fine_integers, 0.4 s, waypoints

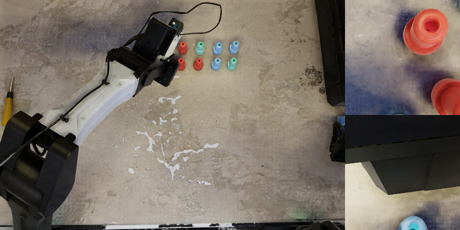R 266 -430 36, 81 -12 -57, -16 -99 -2, 44. L 449 22 22, 38 -24 -89, -54 -84 0, 37. Camera 155 11 752, 21 -1 -98, -2 -100 1
26576,-42977,3622,27211,-2315,14293,4407,44857,2232,2182,28175,-8180,6696,3653

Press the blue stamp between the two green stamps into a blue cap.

27957,-43705,3078,26974,-2449,14319,4474,44919,2257,1814,28203,-8188,6631,3722
